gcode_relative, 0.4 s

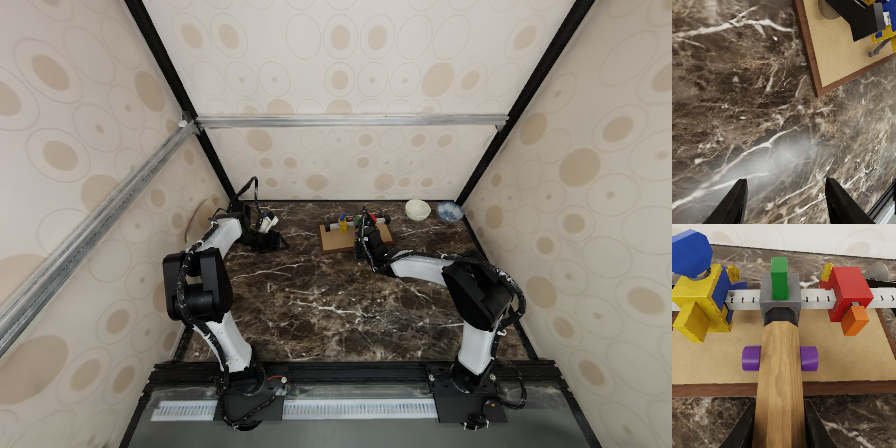R 438 -49 82, 78 12 -62, 14 -99 -2, 28. L 395 267 114, 22 -55 -80, -17 -83 53, 57. Camera -55 64 799, 63 -1 -77, -1 -100 0

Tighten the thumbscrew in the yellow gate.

T1 G91 G1 X1.6 Y0.3 Z-0.8 A0.6 B-1.4 C-0.3 S0.0
T2 G91 G1 X0.0 Y0.0 Z0.0 A0.0 B0.0 C0.0 S56.2
